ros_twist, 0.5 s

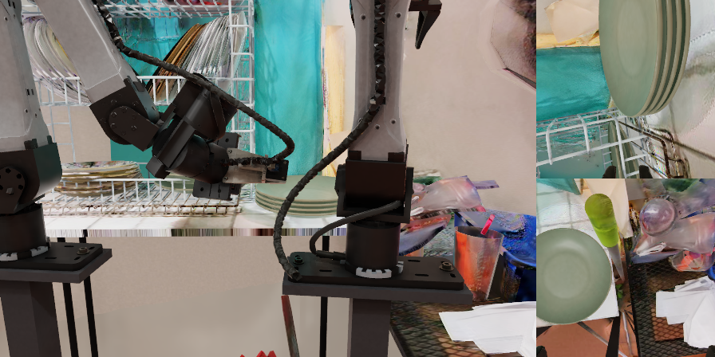R 279 -280 315, 46 -2 -89, -1 -100 1, 93. L 186 -41 96, 87 -33 -36, -35 10 -93, 15. Camera -480 -161 240, 97 11 -21, 12 -99 0

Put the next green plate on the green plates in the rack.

right_twist: {linear: {x: 0.000, y: 0.000, z: 0.000}, angular: {x: 0.00, y: 0.00, z: 0.00}}
right_gripper: {position: 0.093}
left_twist: {linear: {x: -0.010, y: -0.052, z: -0.024}, angular: {x: -0.02, y: -0.05, z: -0.19}}
left_gripper: {position: 0.015}
